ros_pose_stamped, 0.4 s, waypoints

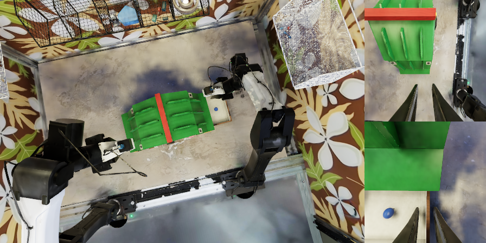R 408 -252 27, -3 57 -82, 100 6 0, 26. L 252 137 283, 3 -42 -90, -100 -6 -1, 27. Camera 248 -70 867, 8 -2 -100, -21 -98 0
right_pose: {position: {x: 0.4084, y: -0.2518, z: 0.0270}, orientation: {x: -0.655, y: -0.694, z: -0.206, w: 0.215}}
right_gripper: {position: 0.0256}
left_pose: {position: {x: 0.2523, y: 0.1370, z: 0.2829}, orientation: {x: 0.709, y: -0.671, z: 0.162, w: 0.147}}
left_gripper: {position: 0.0274}

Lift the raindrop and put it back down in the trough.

right_pose: {position: {x: 0.4095, y: -0.2530, z: 0.0318}, orientation: {x: -0.658, y: -0.690, z: -0.212, w: 0.215}}
left_pose: {position: {x: 0.2521, y: 0.1368, z: 0.2829}, orientation: {x: 0.709, y: -0.671, z: 0.161, w: 0.147}}
left_gripper: {position: 0.0281}
